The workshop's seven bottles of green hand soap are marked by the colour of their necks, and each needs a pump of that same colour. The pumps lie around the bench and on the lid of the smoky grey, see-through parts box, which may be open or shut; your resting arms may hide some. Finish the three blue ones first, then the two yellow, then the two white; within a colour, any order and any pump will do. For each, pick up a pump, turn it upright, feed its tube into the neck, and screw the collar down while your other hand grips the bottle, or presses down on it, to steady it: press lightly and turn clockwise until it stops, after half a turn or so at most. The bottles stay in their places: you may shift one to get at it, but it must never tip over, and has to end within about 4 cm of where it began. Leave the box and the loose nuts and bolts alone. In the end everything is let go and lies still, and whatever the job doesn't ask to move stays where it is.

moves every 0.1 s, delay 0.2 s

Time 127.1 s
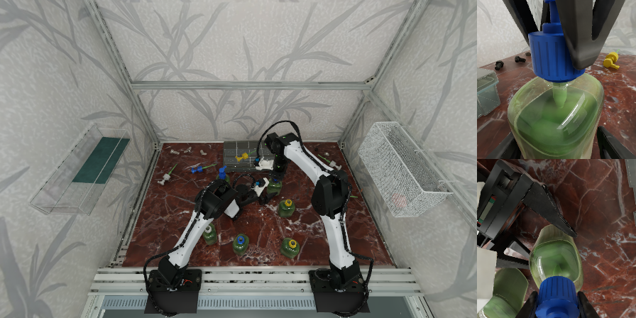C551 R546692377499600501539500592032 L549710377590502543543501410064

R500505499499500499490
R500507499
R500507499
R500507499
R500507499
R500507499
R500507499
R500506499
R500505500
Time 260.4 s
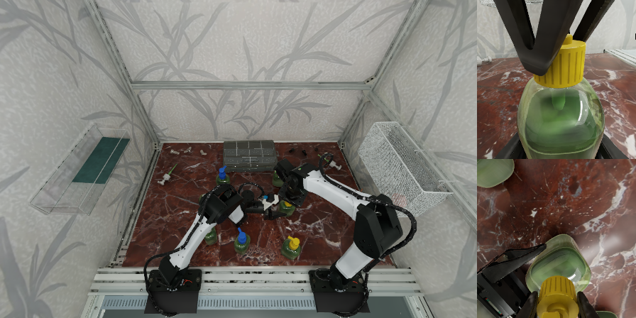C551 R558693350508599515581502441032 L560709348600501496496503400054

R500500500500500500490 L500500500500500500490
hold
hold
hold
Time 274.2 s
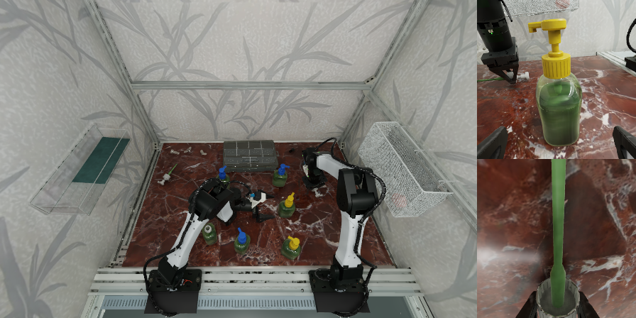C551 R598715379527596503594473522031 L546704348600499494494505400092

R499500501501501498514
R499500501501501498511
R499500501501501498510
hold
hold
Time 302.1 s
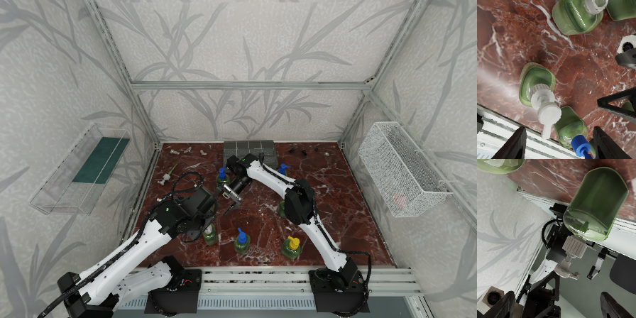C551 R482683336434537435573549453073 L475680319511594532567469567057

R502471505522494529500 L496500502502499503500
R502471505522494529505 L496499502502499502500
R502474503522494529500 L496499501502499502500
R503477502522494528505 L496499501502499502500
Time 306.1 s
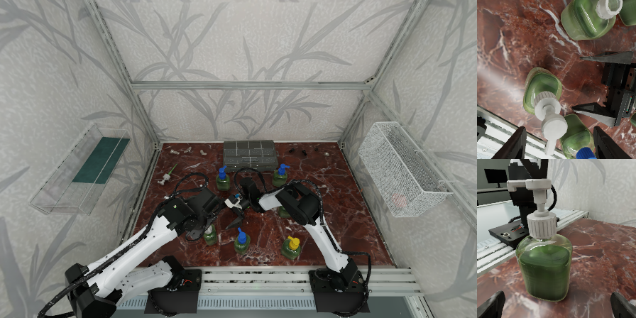C551 R483704329422504438438501579090 L474681319508594533567471568057

R490507484499495500500
R490502488500496501500
R489500489501496501500
R491501489500496501500
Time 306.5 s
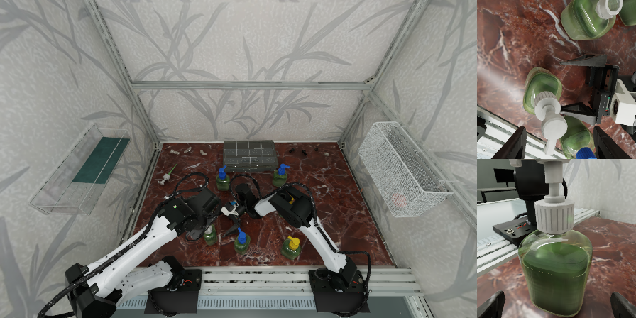C551 R480707324425503434434501575090 L474681319508594533567471568057

R494503490499497500500
R495504491499497500500
R495502492500497500500
R494499492501497501500
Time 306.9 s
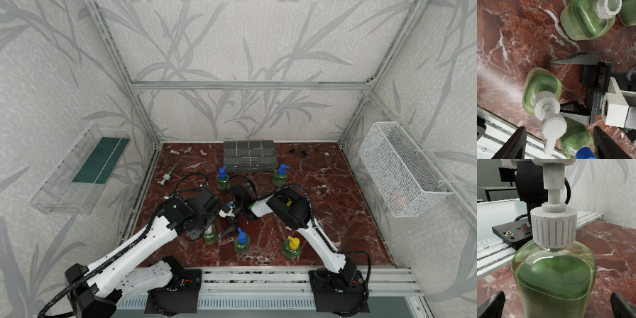C551 R477707322427503432432500573090 L474681319508594533567471568057

R494498491501497502500
R496500492
R498501494
R499501496
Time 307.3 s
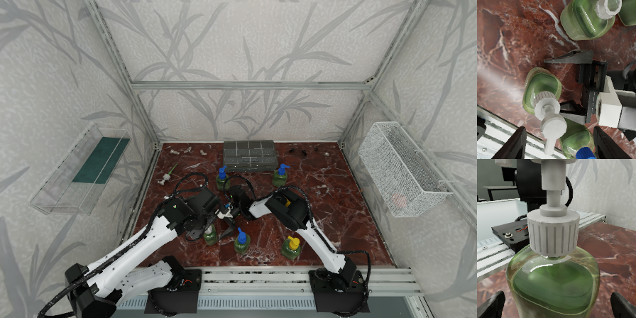C551 R475707320428503431430498572090 L474681319508594533567471568057

R500500497
R500500497
R500501497
R500501497
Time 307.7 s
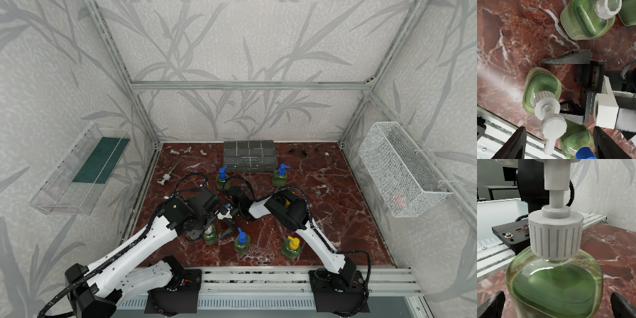C551 R475707320428503430430497572090 L474681319508594533567471568057

R501501497
R501501498
hold
hold
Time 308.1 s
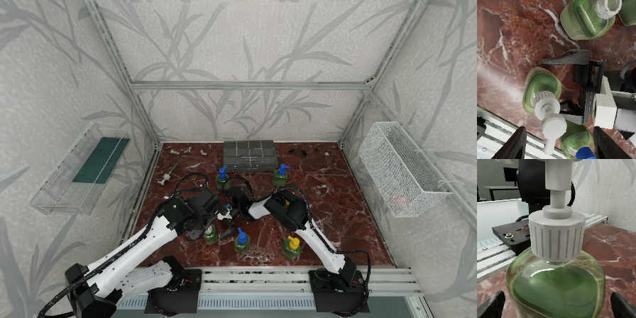C551 R474707319429503430430497571090 L474681319508594533567471568057

hold
R501504500499500499500 L500505499498499502500
R502507499499500498500 L500511499495497503500
R502509499498500498500 L499518499492497507500
R502509499498500498500 L498522499491497508500
R502508500 L498518498493498507500
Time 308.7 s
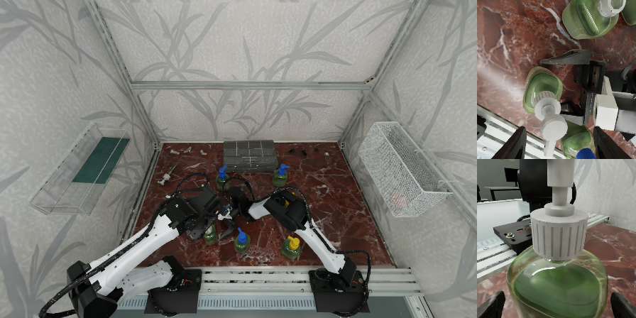C551 R475708319429502430430499571090 L474683319505595530567475570057

R501505500 L497515498494499506500
R501503500 L497513498495499505500
R501503500 L496515498494499506500
R501503500 L496514498494499506500
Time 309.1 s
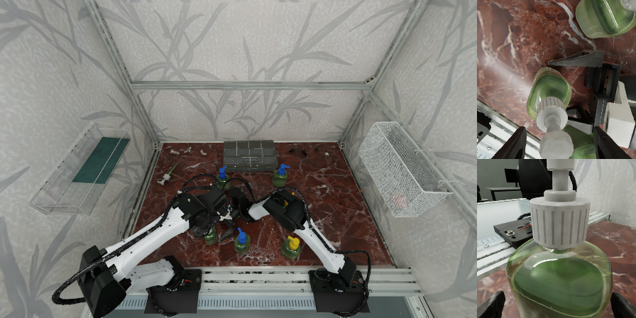C551 R475709319429502430430499571090 L474688319498597522567485572057

R501503500 L496513497495499505500
R501503500 L496512497495499505500
R501503500 L496512497495499505500
R501503500 L496512497495499505500
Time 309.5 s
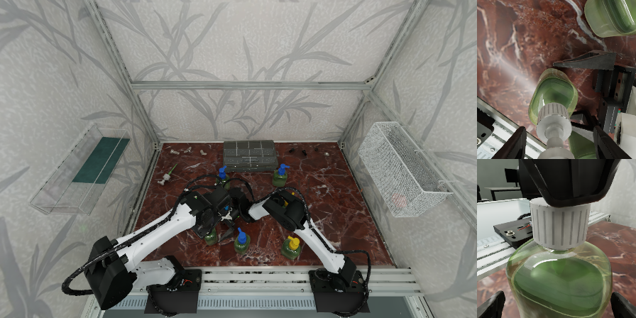C551 R475709319429502430430499571090 L474691319494598517568492573057

R501503500 L496509497496499504500
R501503500 L496505497498499502500
R501503500 L496503497
R501502500 L495503497
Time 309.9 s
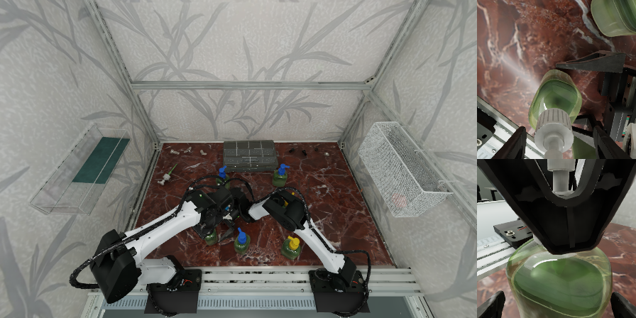C551 R475709319429502430430499571090 L474693319491599514568496573057

R501503500 L495503497
R501503500 L495503496
R501502500 L495503496
R500502499 L496503496
R500502499 L496502497
R500502499 L498501498
R501502500 L498500499
R501502500
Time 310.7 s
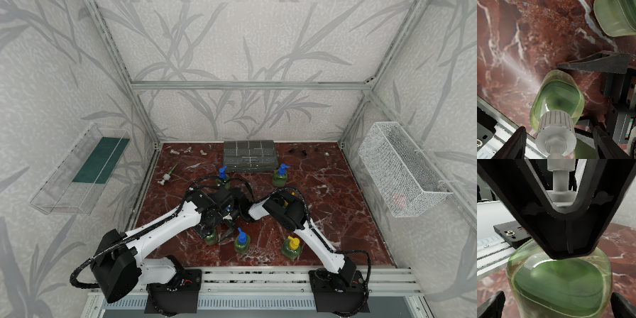C551 R475709319429502430430499571090 L474694319490599514568497573057

R501502500
R500502499
R500502499
R500502499
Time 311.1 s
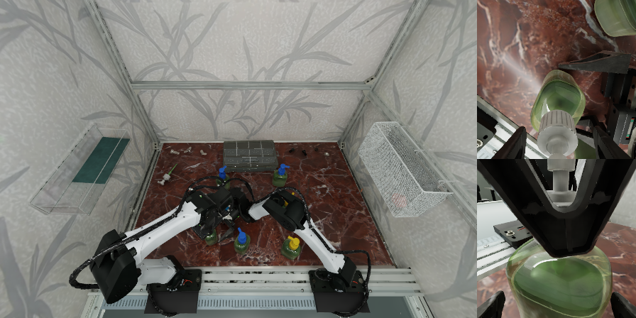C551 R475709319429502430430499571090 L474694319490599514568496573057

R501502500500500499460 L499500499
R501502500500500499460 L498501499
R501502500499500498472 L498501499500500501462
R500501500499500499474 L498500499500500501462
R500501500499500499474 L499500500500500501478
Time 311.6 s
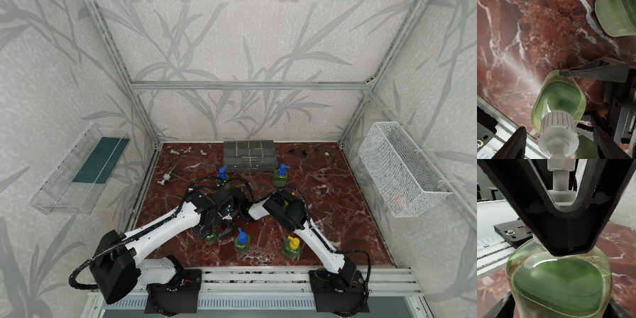C551 R475709319429502429429499571070 L473694318490599514568497574041

R500502499499500498475 L499500500500500500488
L499500500500500500488
L499500500500500501488
L500503500498500502490
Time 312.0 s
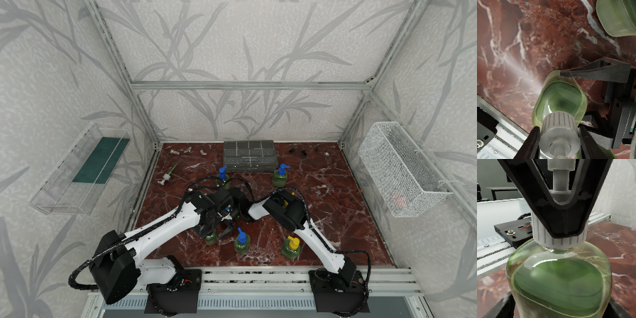C551 R475709319430502429429499570070 L473694318490599514568497574032

L499506500497500503490
L499506500497500503490
L499506500497500503490
L499506500497500503490
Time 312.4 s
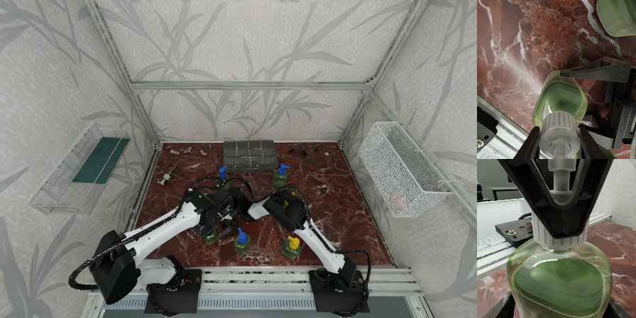C551 R475709319430502429429499570070 L473694318490599513568497574032

L499506500497500503490
L499506500497500503490
L499506500498500503490
L499506500498500503490
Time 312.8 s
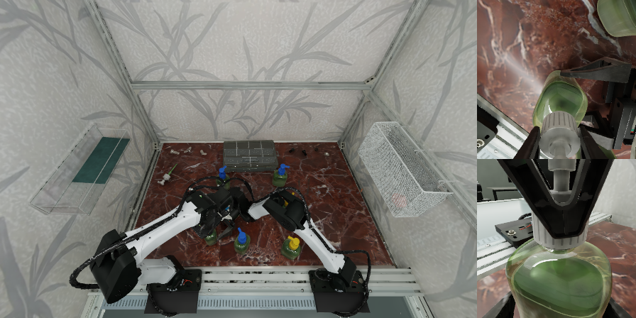C551 R475709319430502429429499570070 L473694318490599513568497574032

L499506500498500502490
L499506500498500502490
L499506500498509503490
L500506500498517503490
L500506500498524503490
L499506500499528503490
L499506500499530503490
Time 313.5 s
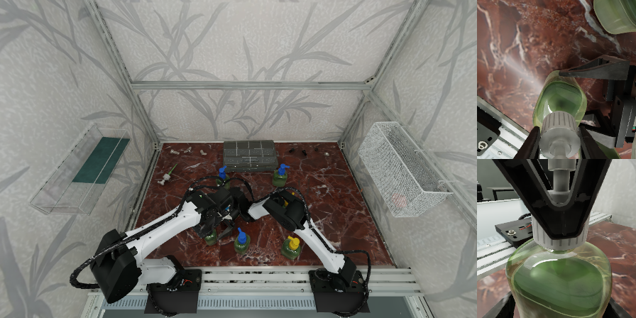C551 R475709319430502429429499570070 L473694318490599513574498567032

L499506500499532503490
L499506500499532503490
L499506499499532503490
L498506499498532503490
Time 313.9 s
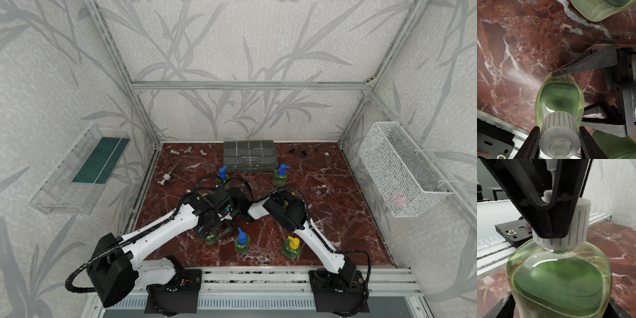C551 R475709319430502429429499570070 L474694318493599516588498547032

L499506499498532503490
L499505499498532503490
L499504499499532503490
L499504499499532503490
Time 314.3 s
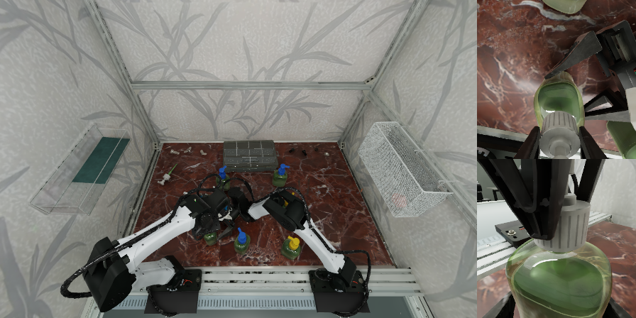C551 R475709319430502429429499570070 L474695318498598517599499517032

L499504499499532502490
L499504499499532502490
L499504499499532502490
L499504499500533503490
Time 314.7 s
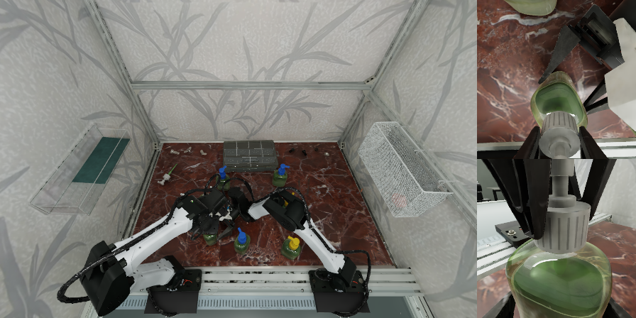C551 R475709319430502429429499570070 L474695318502598518600500492032

L499504499500533503490
L499504499500533503490
L499504499499532502490
L499504499499532502490
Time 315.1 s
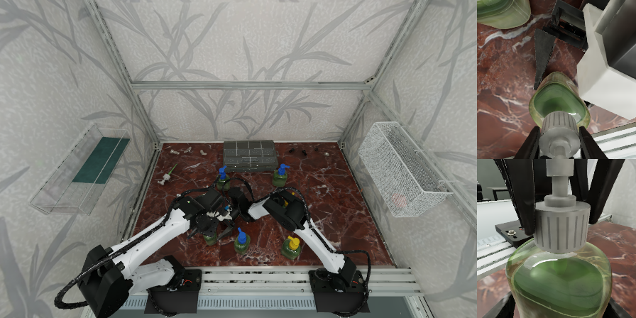C551 R475709319430502429429499570070 L474695318507598516592500460032

L499504499500533502490
L499504499501533502490
L499503499501534502490
L499503499501534502490
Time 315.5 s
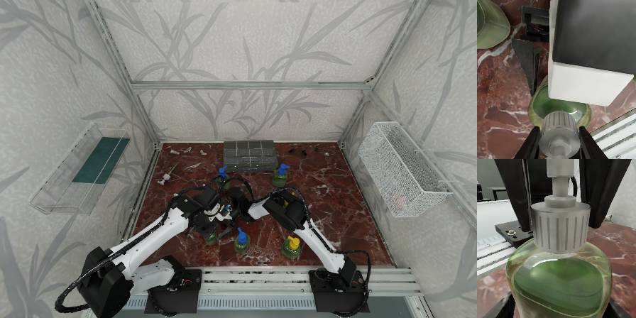C551 R475709319430502429429499570070 L474695318511598514579500439032

L499503499501534502490
L499503499501534502490
L499503499501534503490
L499503499500534503490
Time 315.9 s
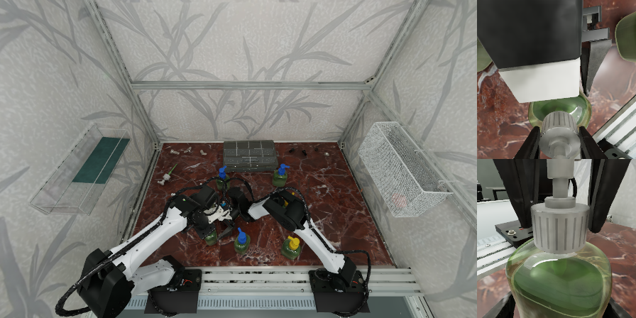C551 R475709319430502429429499570070 L474695318515598511556500417032

L499502499500535503490
R500500500500500500490 L500500500500500500490
L500500500500500500490
hold
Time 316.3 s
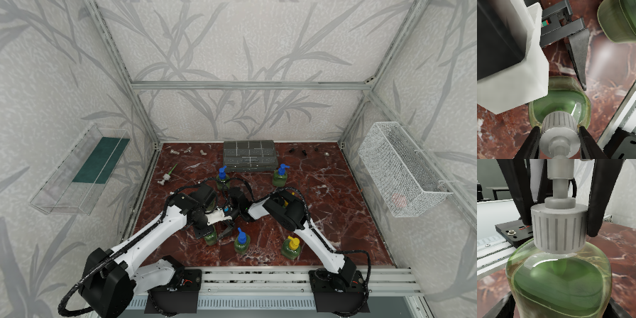C551 R475709319430502429429499570070 L474695318517598507538500407032

hold
hold
L500500500500500501527
L500500500500500501527
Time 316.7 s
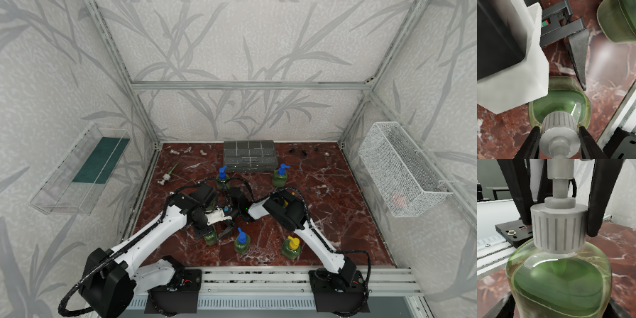C551 R475709319430502429429499570070 L474695318517598507539500408032

L500500501501500500520
L502500502
L503499503
L503499503
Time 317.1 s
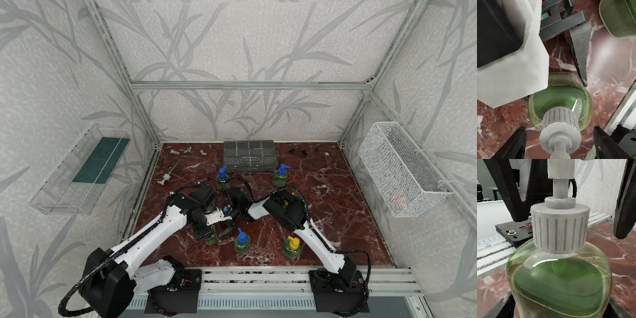C551 R475709319430502429428499570070 L473695317515599507540500408058

L504491504505500496500
L504484504509500494500
R500500500500500500522 L504473504514500490500
R500500500500500500522 L503465503517500488500
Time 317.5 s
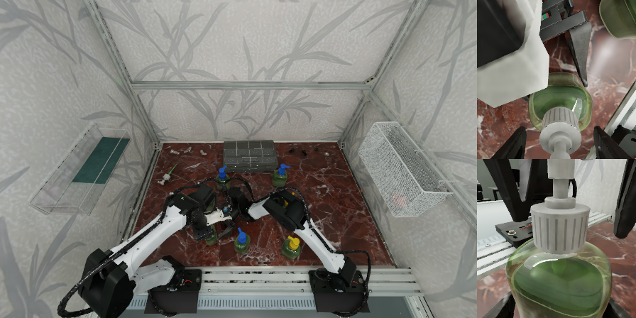C551 R475709319430502429428499570070 L473695317516598509540502408058

R500500500500500500519 L507462506517502487500
L511460509517504487500
L510461520514503489500
L508459530513502489500
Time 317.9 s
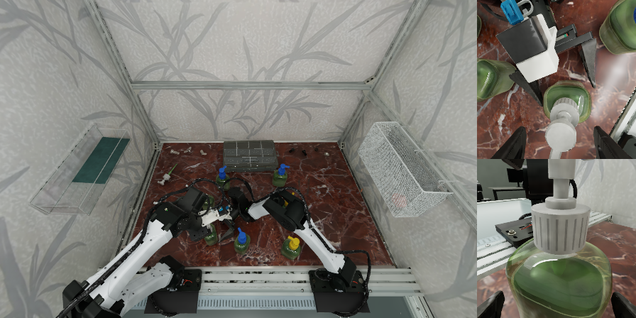C551 R475709319430502429428499570091 L474684318528592528540515410058

L506459536513501490500
R501493501502501502500 L501467541512500492493
R502486503504501504500 L496475544510498494493
R502480504505501506500 L491480548509497495500
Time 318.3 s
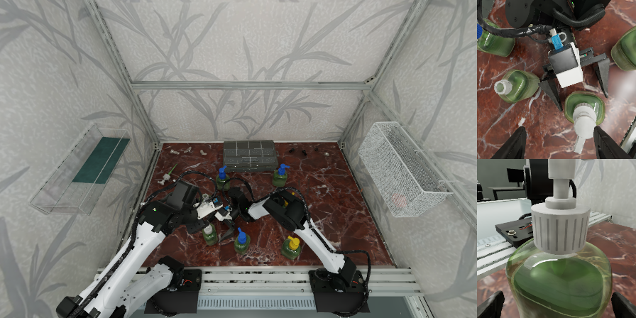C551 R475709319430502429428499570091 L473674326534586538545521413056

R502479503505501506500 L496482537508499496500
R505478507505503506500 L495484538509499496500
R509478513505504506500 L491485540510498497500
R512477518505506506500 L485487547509496497500
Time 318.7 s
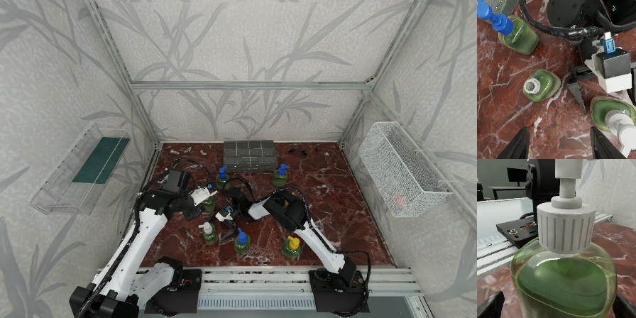C551 R476709318430502429428497570091 L468673336531586541552521417052

R509477519505506506500 L490488540509498497500
R511479522505507505500 L489490539509498497495
R512480525504509503500 L487493540509497497495
R514482528503511502500 L481496546508495497500
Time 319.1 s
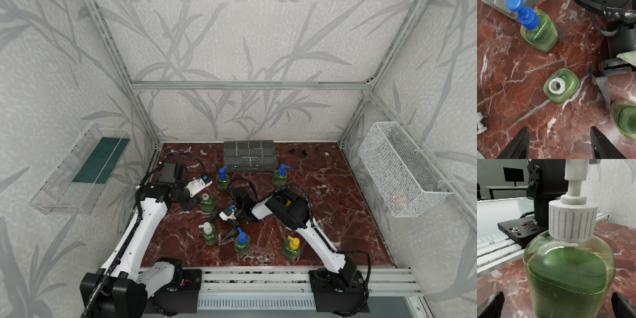C551 R479709320428502431431497572091 L462674345528585545558522422050

R511482525504509502500 L487495539508497497500
R506480524503510500500 L487494539510497497500
R504478523502511498500 L485495541511497497500
R504475524501513497500 L479500546511495497500
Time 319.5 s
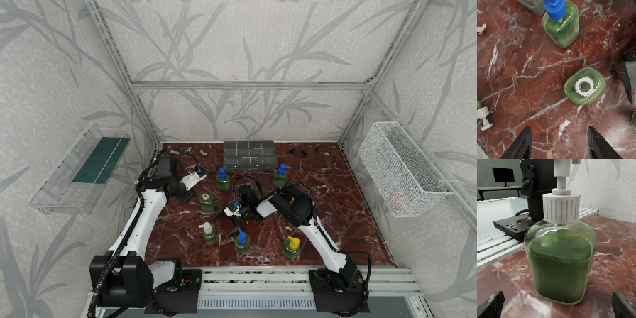C551 R484710326423504437437501578091 L455677354525584548565522427047

R501473522503511499500 L484499538509497497500
R496462522506513502496 L484498538511497497500
R493451522509514504500 L482498540513496497500
R491441523512516506500 L476502545514494497500
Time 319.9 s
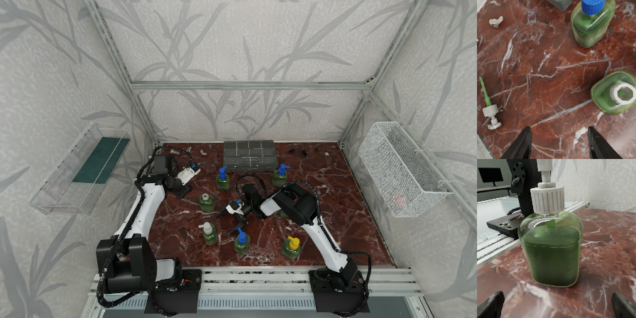C551 R486710328418507443444508582090 L448681362523582552570523433047

R490441523513513508500 L482502537511496498500
R489440524514515509500 L482506534512496498500
R490444523512518509500 L480507534513496497500
R492446522512519509500 L476510535514495497500
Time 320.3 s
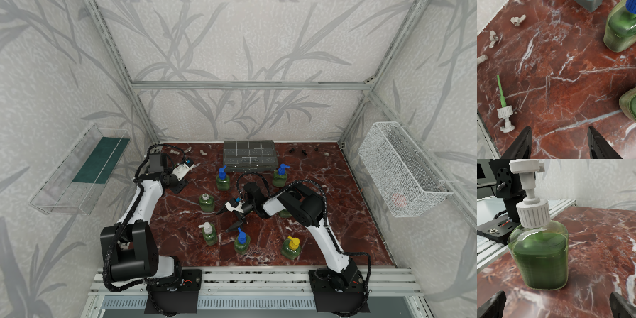C551 R485706331413512452453508588088 L441684370519579558575527439047

R491443525512521511493 L472513536515495497500
R490439528514523512493 L471512536517495497500
R491440526514520513500 L476506532517497498500
R491446525513521513500 L472501532518497498500
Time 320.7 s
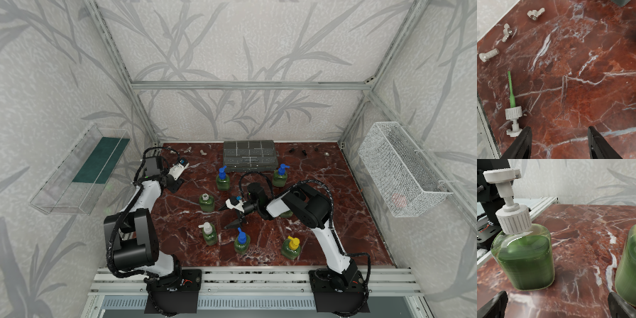C551 R485704334407516467468510594083 L433690377516575565579529447047

R492452525511522513500 L469497533519498498500
R493455523511520513500 L470495531518498498500
R493452524512520515500 L468501524513498496500
R493448526513521517500 L469505518510498494500
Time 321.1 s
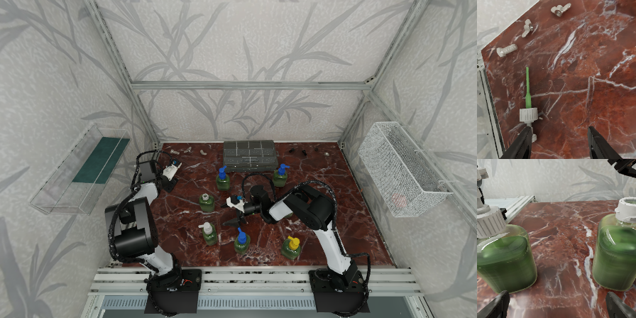C551 R486706338403520487489510599082 L422696384512567574584533457047

R493448524513520517500 L469506514507498494500
R490450526512520519500 L469503520507498496500
R488452527512520520500 L472497527507499498500
R489454523512516519500 L478491528508500499500
